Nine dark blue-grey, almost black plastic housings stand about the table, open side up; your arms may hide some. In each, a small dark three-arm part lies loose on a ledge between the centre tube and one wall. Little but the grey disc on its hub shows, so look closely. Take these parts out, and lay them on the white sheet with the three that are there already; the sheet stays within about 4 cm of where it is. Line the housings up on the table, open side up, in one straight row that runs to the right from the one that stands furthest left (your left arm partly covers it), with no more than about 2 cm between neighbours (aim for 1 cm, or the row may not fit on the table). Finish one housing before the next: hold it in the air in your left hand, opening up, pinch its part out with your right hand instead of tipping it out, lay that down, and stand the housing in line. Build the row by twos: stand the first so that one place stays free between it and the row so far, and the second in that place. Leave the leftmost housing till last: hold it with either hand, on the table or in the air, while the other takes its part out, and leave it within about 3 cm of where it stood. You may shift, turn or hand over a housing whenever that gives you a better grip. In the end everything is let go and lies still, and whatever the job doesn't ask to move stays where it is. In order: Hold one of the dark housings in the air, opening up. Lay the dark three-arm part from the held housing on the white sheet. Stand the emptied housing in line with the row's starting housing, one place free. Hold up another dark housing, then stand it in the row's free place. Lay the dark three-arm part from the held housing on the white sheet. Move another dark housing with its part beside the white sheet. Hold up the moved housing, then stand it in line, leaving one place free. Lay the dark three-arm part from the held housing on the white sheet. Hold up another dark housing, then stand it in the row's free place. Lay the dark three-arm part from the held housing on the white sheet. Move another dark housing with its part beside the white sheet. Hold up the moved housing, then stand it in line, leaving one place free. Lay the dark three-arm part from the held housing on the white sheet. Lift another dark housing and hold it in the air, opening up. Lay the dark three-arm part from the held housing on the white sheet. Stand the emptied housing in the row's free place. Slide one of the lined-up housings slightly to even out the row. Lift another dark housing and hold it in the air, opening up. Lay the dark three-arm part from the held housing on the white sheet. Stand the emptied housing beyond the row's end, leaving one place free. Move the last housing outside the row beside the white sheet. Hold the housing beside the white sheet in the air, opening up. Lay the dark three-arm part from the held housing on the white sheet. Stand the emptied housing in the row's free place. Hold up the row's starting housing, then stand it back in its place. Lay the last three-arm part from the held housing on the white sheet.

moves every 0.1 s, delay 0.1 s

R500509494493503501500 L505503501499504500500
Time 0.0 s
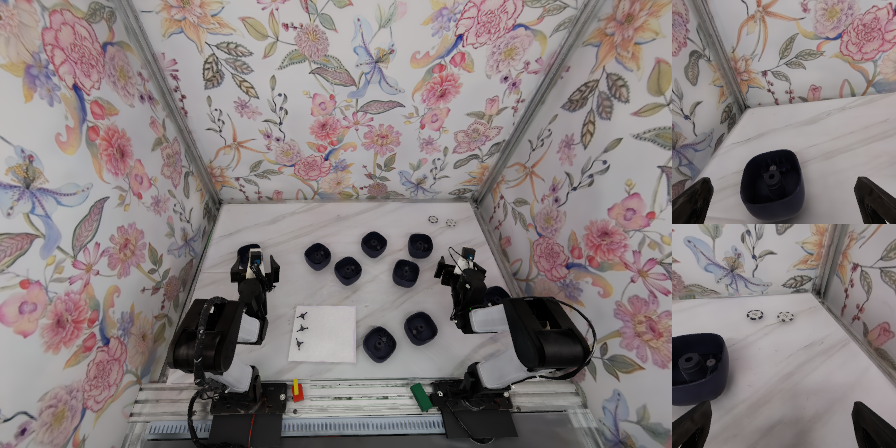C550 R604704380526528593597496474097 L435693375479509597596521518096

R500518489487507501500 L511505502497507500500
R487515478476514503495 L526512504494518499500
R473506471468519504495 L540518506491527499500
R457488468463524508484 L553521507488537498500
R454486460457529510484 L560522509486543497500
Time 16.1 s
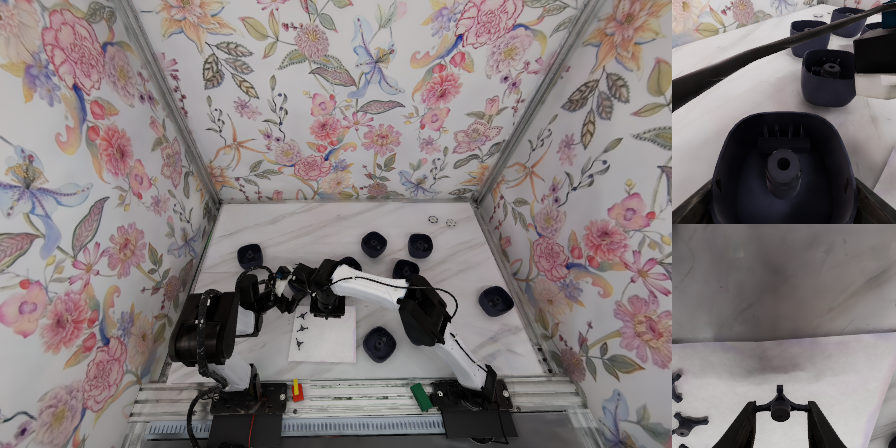C550 R495724338502600500600498493036 L469713363568537564568500427083

R497511501 L504503493500505498490
R497507501 L504503493500504499490
R496503501 L504504493499504499490
R497503500 L503507494499503499490
R498503500 L502508495
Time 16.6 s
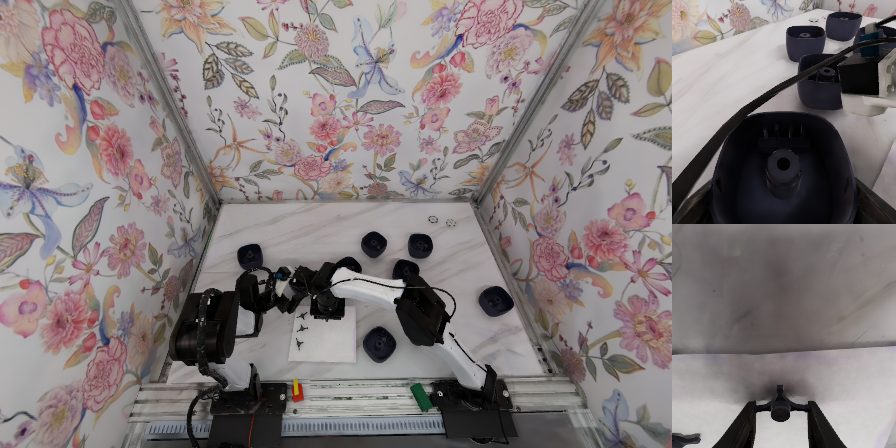C550 R495727338502600501600499493036 L470713362570535562566501425083

R499503500501499500514 L501511496
R500501500500499500511 L500511498
R500500500500500500507 L500508499
L500503499
R502497498499500498500 L499500500500500500515
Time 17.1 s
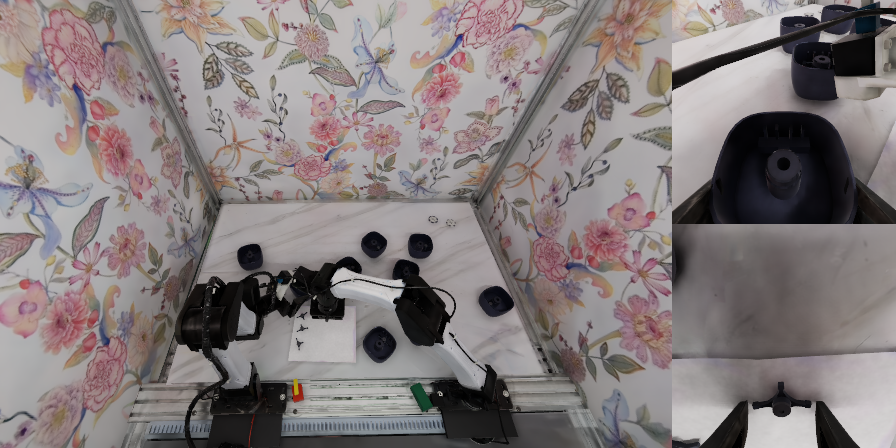C550 R495727339501600502600499494047 L471716361571535561565499424083

R504493497 L500500499499500500515
R506476497499500497500 L500502498498500500511
R506458498499500497500 L499505497496500500500
R515436504500499499500 L498507493490499503500
R526424509 L497510488485499506500
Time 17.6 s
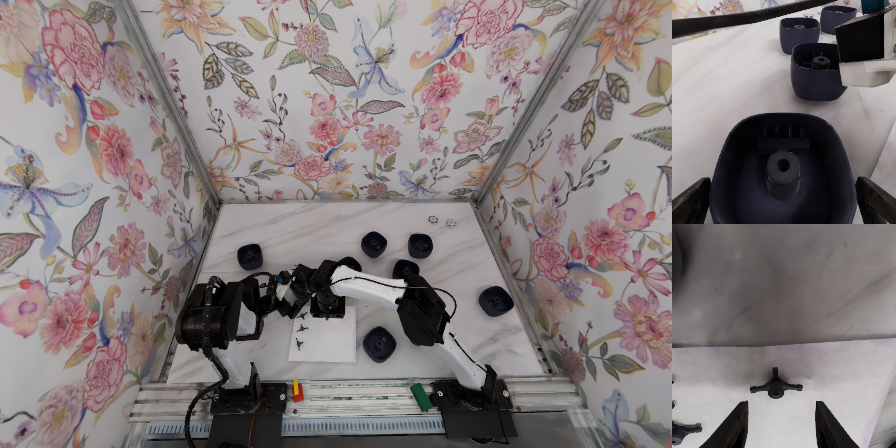C550 R495720339503600502600497494047 L471717360571537560565498424096

R551423516500499500500 L492499484477499517500
R569418528502501502500 L488493482470499527500
R584433534503501503500 L484494480463498537500
R591453533503501502500 L482507472455498545500
R591477529 L481516467450497549500
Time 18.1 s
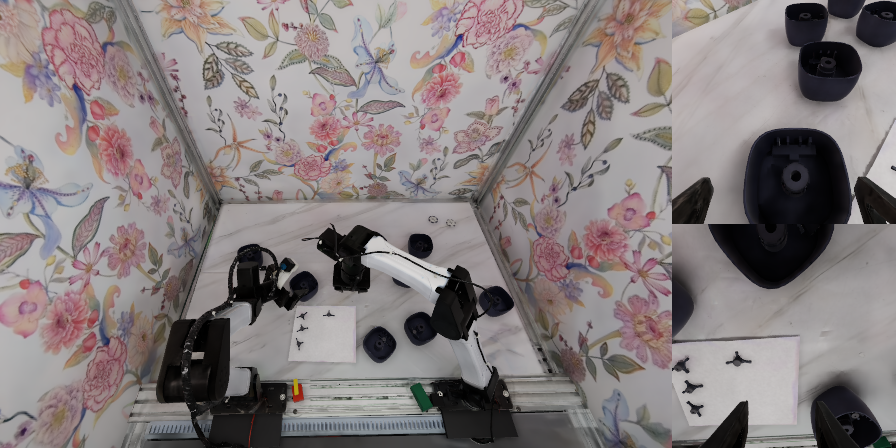C550 R520696351501600504599500490047 L469707363560559553565501424096

R586489529501498500500 L478513467450497552500
R583492531502497501500 L479513469457498545500
R582490533504497502500 L478516469465498537500
R581487533505497503500 L477518467475497525500
R580486533505497503500 L481512475484497516500
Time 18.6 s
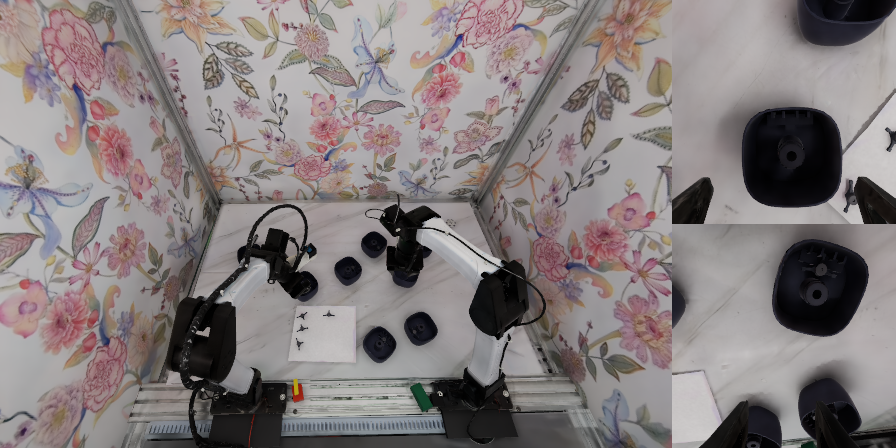C550 R558696364503600500599497484047 L469708361527594522564500423096

R568487528505497502500 L487504484491498509500
R557489524505497502500 L491500490494498506500
R533489516505497502500 L493499493495499505500
R514489512505497502500 L495499493496499505500
R501489509504497502500 L495499494496499504500
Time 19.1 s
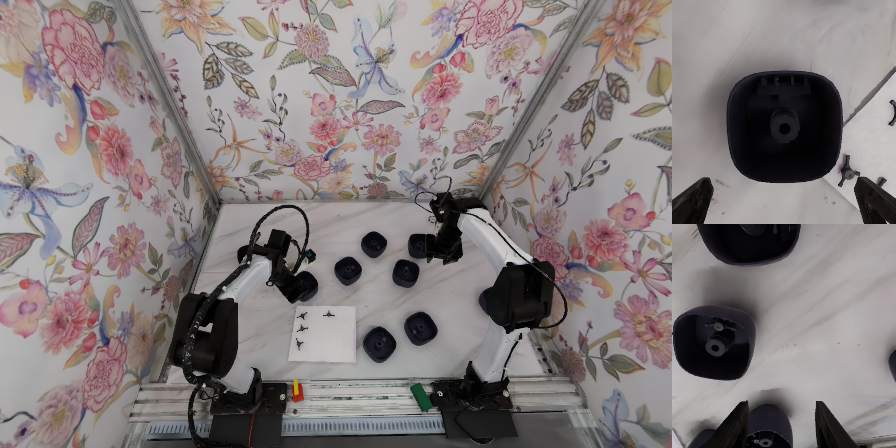C550 R582696371503600501598498481047 L467709359523596518564499423096

R498489507504498502500 L495500494496499504500
R498490507504499502500 L495500495496499504500
R498491505503499502500 L497501495497499503500
R497491505503499502500 L498501496
R497491505503500502500 L499501498
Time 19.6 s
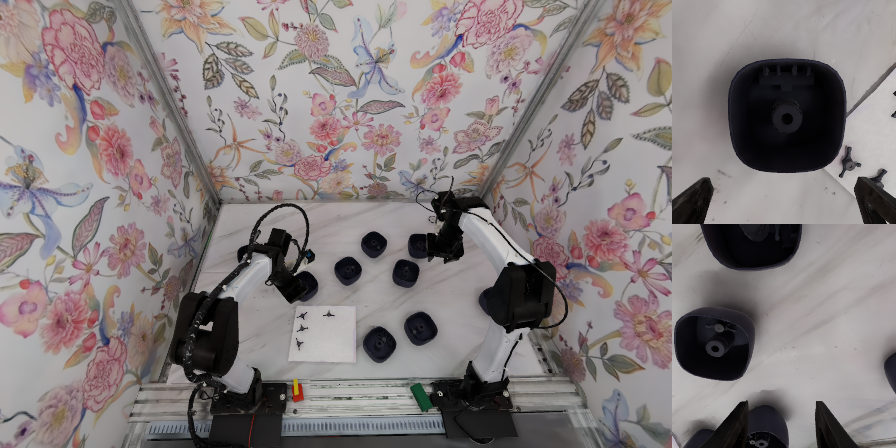C550 R582695372503600503598498483047 L465709358519597515565499424096

R497493504502500502500
R498495501
R498498500
R499499498
R499499498
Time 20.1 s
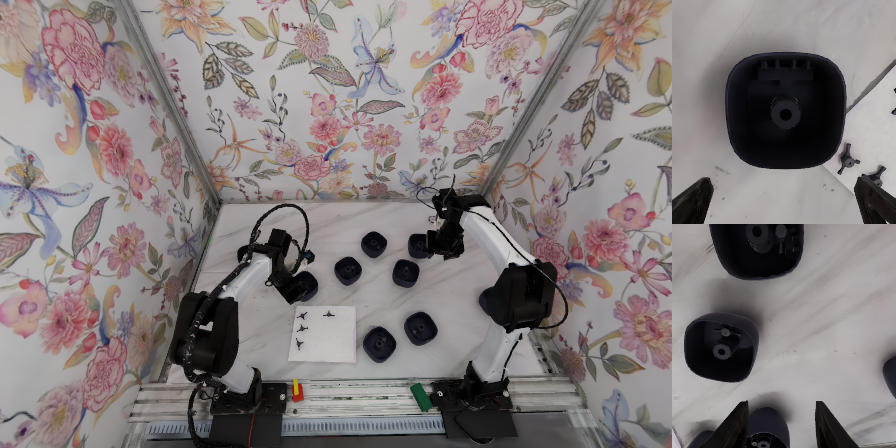C550 R581693374502600505599499483047 L465709357518597515565499424096

hold
hold
hold
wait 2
R496500499501505500500 L503501503501500499500
R492500497500511500500 L505503506502500499500
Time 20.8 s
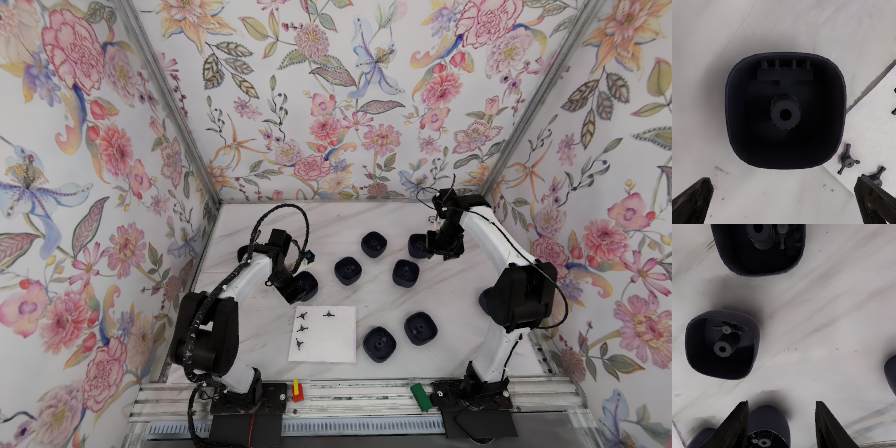C550 R581693373501600504598499483047 L465709357518597515565499424096

R472499489499524500500 L505513505
R452499482499536500500 L504522504
R430498474498545501500 L504526503
R421497470498552500500 L506526501499499500500
R430497475499549500500 L513516508
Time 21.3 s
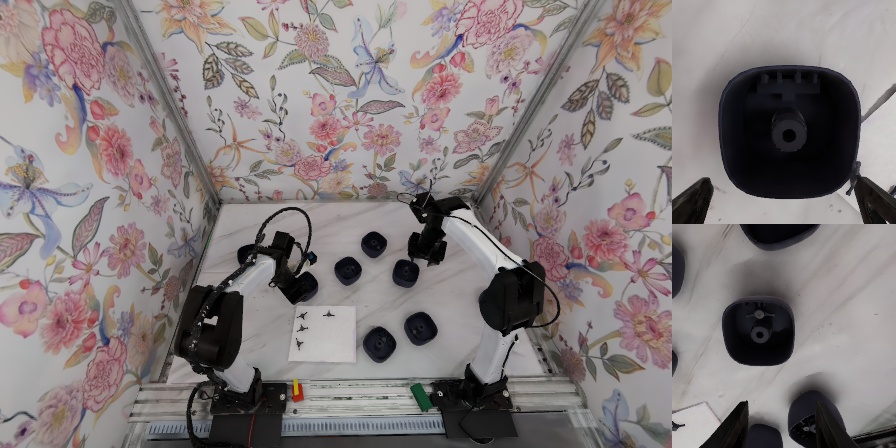C550 R560692367501600503587501451047 L468715359519597515565499424096

R441501479498544500500 L518509513
R467506486497531499500 L517504514
R485507492497520498500 L514499516
R498506497497512498500 L506497511
R501505498498507498500 L501499506
